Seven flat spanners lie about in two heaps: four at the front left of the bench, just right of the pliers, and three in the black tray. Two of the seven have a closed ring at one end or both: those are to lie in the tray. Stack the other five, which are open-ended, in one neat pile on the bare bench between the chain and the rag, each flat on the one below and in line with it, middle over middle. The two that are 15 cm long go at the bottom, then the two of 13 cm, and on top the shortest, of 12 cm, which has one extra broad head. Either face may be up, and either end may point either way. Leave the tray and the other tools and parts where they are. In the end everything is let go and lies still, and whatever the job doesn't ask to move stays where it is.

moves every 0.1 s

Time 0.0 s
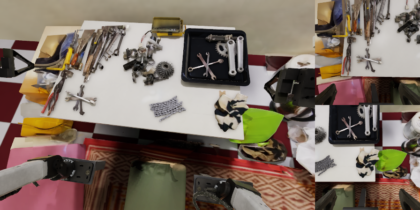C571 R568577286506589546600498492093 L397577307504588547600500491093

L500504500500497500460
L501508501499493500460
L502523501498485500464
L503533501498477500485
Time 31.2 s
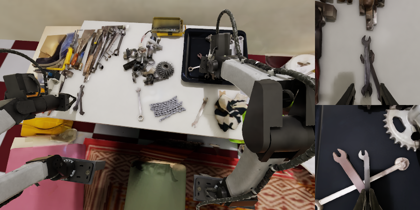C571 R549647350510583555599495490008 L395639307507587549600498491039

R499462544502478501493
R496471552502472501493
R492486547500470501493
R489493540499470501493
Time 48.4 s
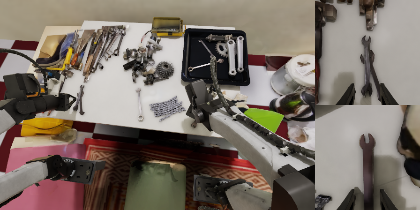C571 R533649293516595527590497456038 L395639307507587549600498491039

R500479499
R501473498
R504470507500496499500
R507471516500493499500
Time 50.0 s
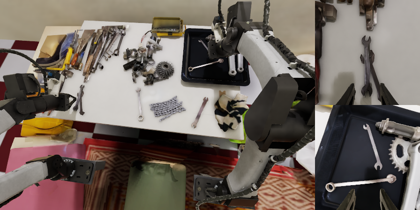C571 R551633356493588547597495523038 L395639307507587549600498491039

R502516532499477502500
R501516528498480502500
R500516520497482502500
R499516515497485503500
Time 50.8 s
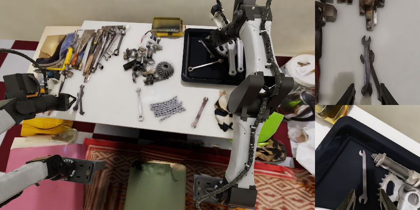C571 R555635373482586548589493545038 L395639307507587549600498491039

R496515489493496503500
R497513493495497503500
R497513494496497502500
R498514494496498503500
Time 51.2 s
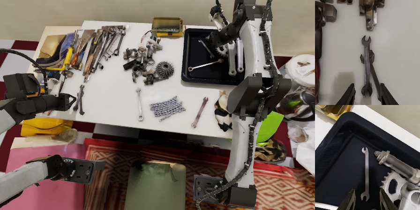C571 R554636371480587545588495547038 L395639307507587549600498491039

R498513495497499502500
R499509497
R499504499
R500490505503499500500
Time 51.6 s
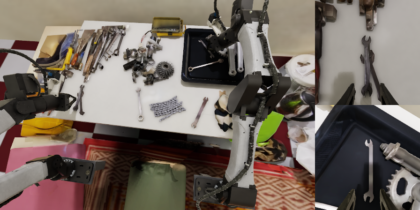C571 R554641369479589541588499548038 L395639307507587549600498491039

R500490505503500500500
R500491504
R500502498
R500504497
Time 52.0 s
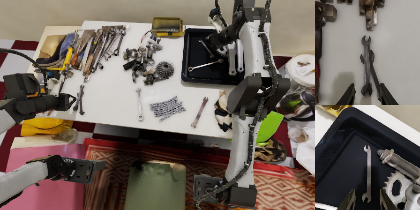C571 R554638371478587544587497548038 L395639307507587549600498491039

R500504497
hold
R501497501
R501496501
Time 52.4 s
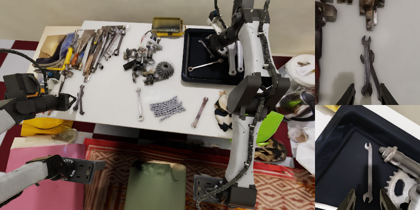C571 R554639370478588542587498548038 L395639307507587549600498491039

R501496501
hold
hold
hold
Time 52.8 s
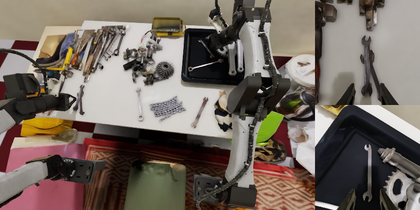C571 R554637370478588543587498548038 L395639307507587549600498491039

R500503500
R500504500
R501505499
R500505499
R499509502500501499487
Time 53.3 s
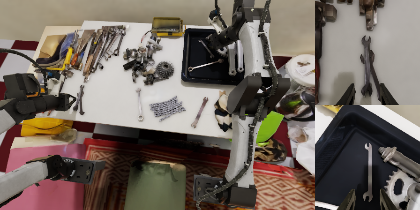C571 R554639370478588542587499548035 L395639307507587549600498491039

R499509505502501498487
R498515510503502497492
R497516514505503496500
R498507516507502497500
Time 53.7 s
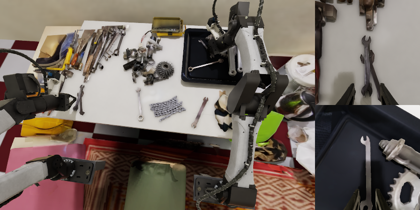C571 R555648370481589541589498546025 L395639307507587549600498491039

R497507513506502497500
R495501511506500498500
R495499509505500498500
R494501505503500499500
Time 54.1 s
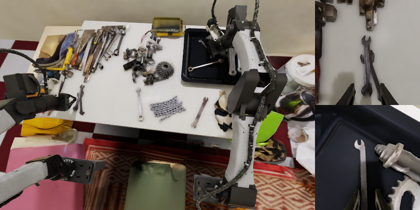C571 R555650373482587545589496545025 L395639307507587549600498491039

R495503501
R494503499
R495504497
R495504497
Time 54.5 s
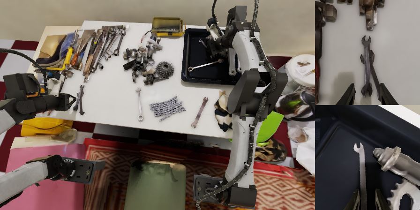C571 R555650374482586547590495544025 L395639307507587549600498491039

R495504496
R495503496498499498500
R495504496498499498500
R495504496498499498500
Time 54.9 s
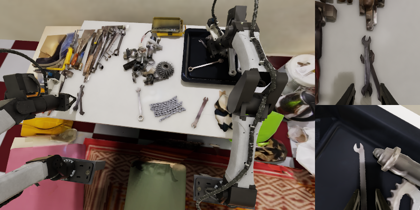C571 R555650374482586547590494544025 L395639307507587549600498491039

R495504496
R495504496
R495504496
R496504496
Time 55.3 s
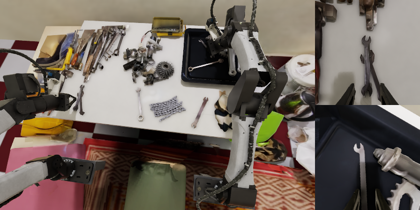C571 R555650374484587547590493544025 L395639307507587549600498491039

R496504496
R497504496
R497503496
R497503497
R498503498
R498503498
R498502498
R498502498
R498502498
R499502498
R499502498
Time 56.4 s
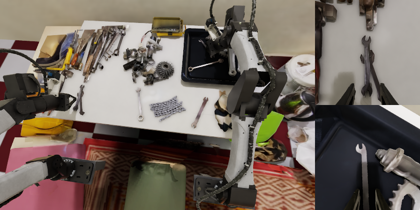C571 R554650374483587547589493545025 L395639307507587549600498491039

R499502498
R500502499
R500502499
R501502499
R501502499
R501502499
R501502499
R501502499
R501502499
R501502499
R501502499499500500475
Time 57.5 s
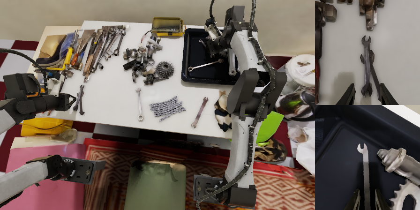C571 R553650374482587546589495546017 L395639307507587549600498491039

R501502499499500500475
R505502502500501499490
R507502502500502498491
R507502502500502498491
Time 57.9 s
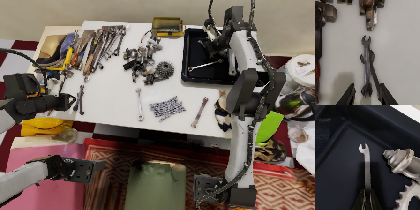C571 R552650373481587545588495546010 L395639307507587549600498491039

R507501502
R506501502
R506501502
R505501502
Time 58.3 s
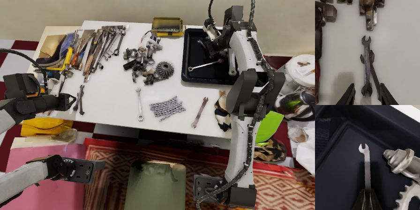C571 R552650373481587545588496546010 L395639307507587549600498491039

R504501502
R503501502
R503501502
R503501502
R502501502
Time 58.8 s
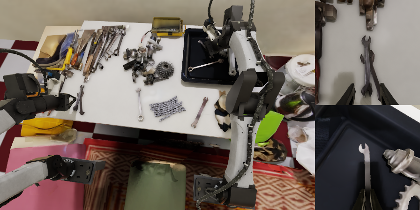C571 R552650373482587545589495546010 L395639307507587549600498491039

R501502501
R501502500
R501502500
R501502500
R501502500
R501502500
hold
R501502500
R501502500
R501488498
R501473497
R501451491
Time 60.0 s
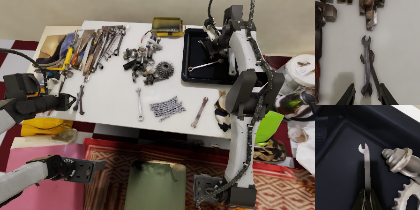C571 R553650373484589543589494545010 L395639307507587549600498491039

R499428487
R495412481504501503491
R492397480508502504491
R490403474510505504491
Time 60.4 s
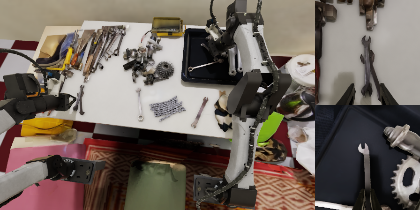C571 R554642363487593534590497543010 L395639307507587549600498491039

R489406475514508504491
R487425472516511504491
R487439476520514504491
R484453473521516504491
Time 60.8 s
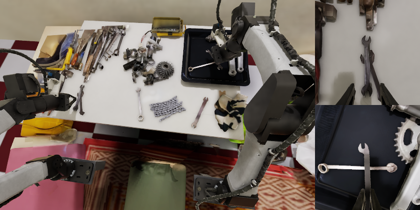C571 R554636345493595530595497531010 L395639307507587549600498491039

R481457472523518503491
R481456468524522503491
R481455465526525503491
R482456463526527503491
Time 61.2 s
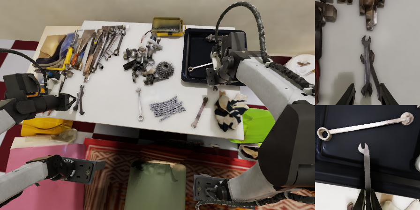C571 R549640322504595532599492511010 L395639307507587549600498491039

R483460461525528503491
R484464460524529504491
R485469458523529504491
R486472459522529505491
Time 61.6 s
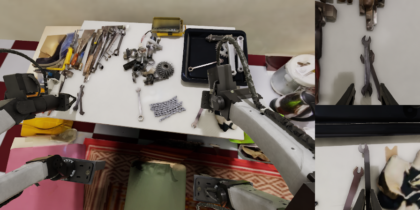C571 R545641300518592536598487485010 L395639307507587549600498491039

R486476460521528505491
R488478471519525506491
R490482477517521506491
R492483488515517507491
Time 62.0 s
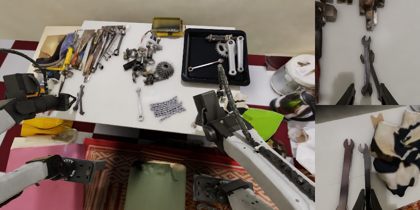C571 R542643286528588538592486464010 L395639307507587549600498491039

R492484494514513507491
R492481503513509507491
R491479509512505507491
R490478512512502508491
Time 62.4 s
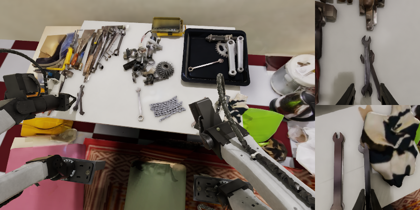C571 R543644283532587537589486456010 L395639307507587549600498491039

R489478513511501508491
R489478513511500507491
R489478513511499507491
R489480513510499507491
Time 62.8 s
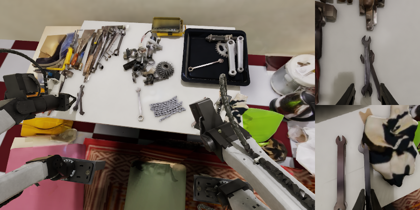C571 R542641283531586541589490455010 L395639307507587549600498491039

R491484511507499506491
R492490509504499504491
R494494507503499503491
R496497504
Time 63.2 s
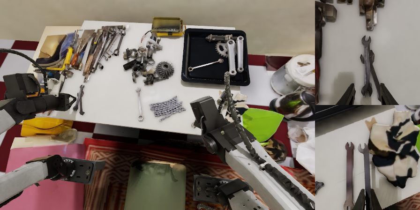C571 R540638285528585545589495455010 L395639307507587549600498491039

R498499502
hold
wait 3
R497502502
R494505505499501500491
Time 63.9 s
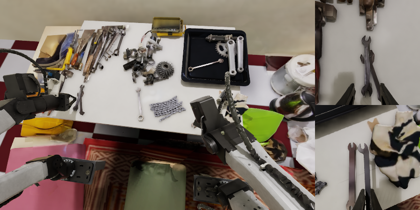C571 R539638286526585546589497455010 L395639307507587549600498491039

R487512512
R482518518497503500491
R483523517498503500491
R487523515500503501491
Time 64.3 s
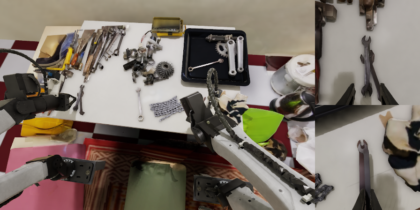C571 R534644290526586543589495455010 L395639307507587549600498491039

R495518508501503500491
R499513505
R501511502
R503511499
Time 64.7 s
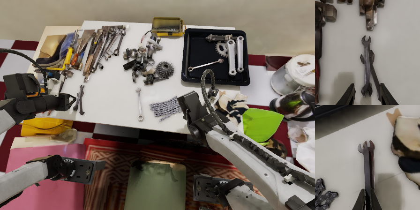C571 R532646293525586545589498454010 L395639307507587549600498491039

R504511497
R505510495498501498491
R505510494497501497491
R506510493497501497491
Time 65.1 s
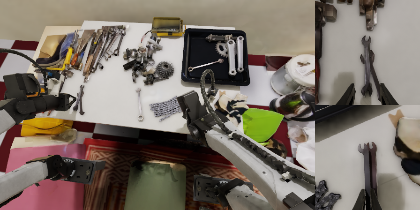C571 R532646294524585546589500454010 L395639307507587549600498491039

R506510492496501497491
R506510492496501497491
R506509493497501497491
R505506494498501498491
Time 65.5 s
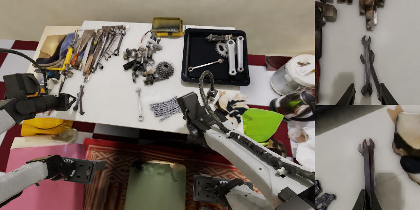C571 R532648293526586543588497453010 L395639307507587549600498491039

R504502497
R502500500
hold
hold
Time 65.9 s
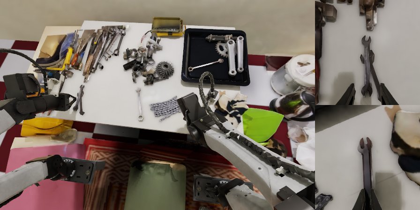C571 R533649292527586543588496453010 L395639307507587549600498491039

hold
hold
R500500500500500500530
R500499500500500500530
